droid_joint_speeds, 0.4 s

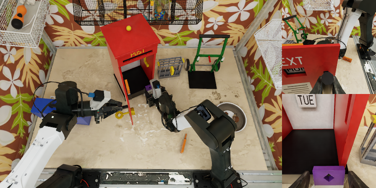R joints 37 121 47 61 11 3, 431 -24 59, 88 41 -25, 43 -90 -1, 60. L joints -10 64 45 -13 67 31, 246 102 256, 16 -96 -21, -99 -17 0, 17. Camera -5 10 855, 45 2 -89, 1 -100 -2

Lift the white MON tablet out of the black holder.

[-0.05, -0.52, -0.38, -0.09, -0.45, -0.08, 0.35, 0.00, 0.00, 0.00, 0.00, 0.00, 0.00, 0.99]
